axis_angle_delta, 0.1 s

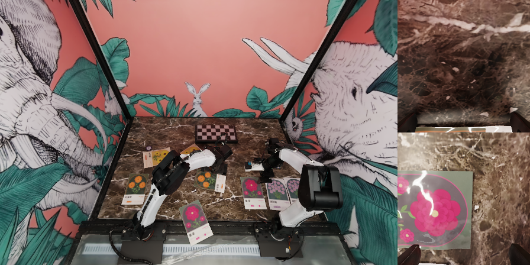R 265 -263 58, -2 28 -96, 100 1 -2, 89. L 311 -34 15, 24 -7 -97, -21 -98 2, 94. Camera -124 61 883, 64 0 -77, 0 -100 1

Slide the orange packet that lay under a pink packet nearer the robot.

right position: 0.0 0.0 0.0; gripper: 8.9
left position: -2.2 1.4 -0.4; rotation: 0.24 0.08 0.97 6.4
